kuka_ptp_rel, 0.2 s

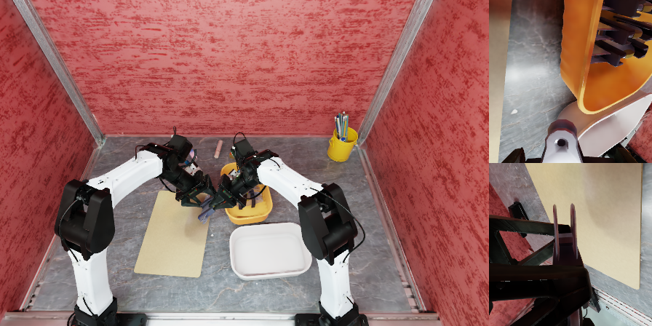R joints 31 115 93 -50 -48 52, 310 27 151, -21 73 -65, -31 -68 -66, 7. L joints -22 115 92 -57 36 -38, 346 55 124, -9 -59 -80, 23 -79 56, 59. Camera -128 -62 888, 63 0 -77, 0 -100 0

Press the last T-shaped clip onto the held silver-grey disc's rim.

R: PTP_REL {A1 -0.16, A2 0.19, A3 0.14, A4 0.62, A5 1.27, A6 -0.65}
R: GRIP(0.0)
L: PTP_REL {A1 -0.10, A2 0.51, A3 0.80, A4 -1.90, A5 1.17, A6 0.31}
L: GRIP(17.5)
